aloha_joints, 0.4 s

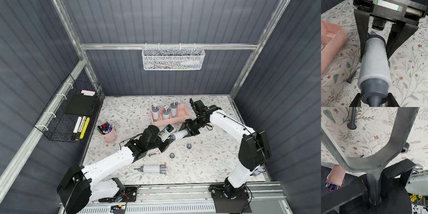R joints 24 99 80 -59 -39 88, 282 -65 158, -12 64 -76, -88 -42 -22, 43. L joints -46 70 43 -6 10 6, 238 11 192, 44 -73 -52, -85 -52 1, 31. Camera -127 74 900, 64 -1 -77, -2 -100 0
[-0.799, 1.220, 0.758, -0.106, 0.180, 0.110, 0.33, 0.425, 1.735, 1.392, -1.031, -0.686, 1.532, 0.46]

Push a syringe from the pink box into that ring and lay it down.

[-0.796, 1.209, 0.753, -0.106, 0.185, 0.111, 0.66, 0.429, 1.737, 1.394, -1.030, -0.687, 1.532, 0.29]
